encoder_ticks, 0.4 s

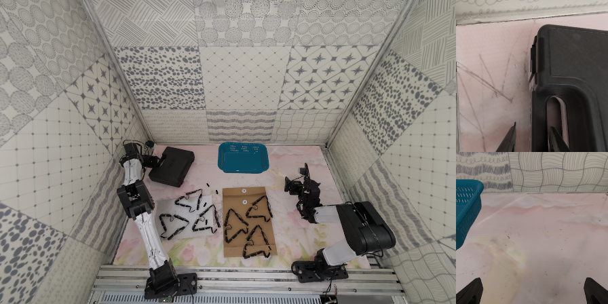R joints 3 89 22 46 8 3, 389 -306 93, 92 -9 -37, -10 -100 0, 93. L joints 21 152 137 -42 31 29, 612 450 53, 62 -32 -72, -34 -93 13, 31. Camera -94 78 915, 65 -5 -76, -8 -100 -1
2087,3059,2297,2569,2139,2085,93,2287,3776,3609,1570,2403,2380,31

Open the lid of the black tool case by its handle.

2087,3059,2297,2569,2139,2085,93,2280,3789,3625,1565,2401,2369,30
